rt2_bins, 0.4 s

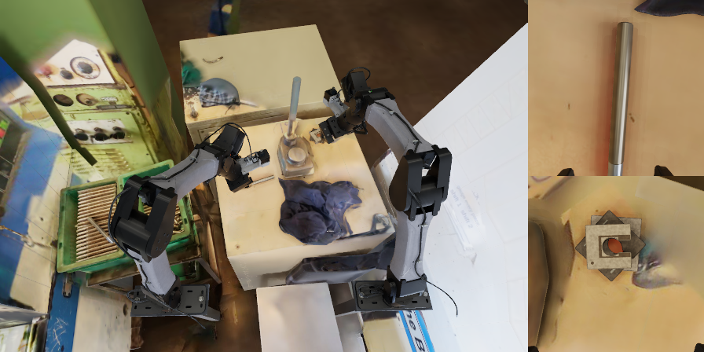R 489 -193 108, 31 16 -94, 43 -90 -1, 91. L 348 101 57, 19 -33 -93, -92 -39 -5, 48. Camera -89 45 908, 46 0 -89, -2 -100 -1

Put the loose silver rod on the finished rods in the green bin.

0 128 128 128 128 128 128 0 139 105 102 134 136 116 120
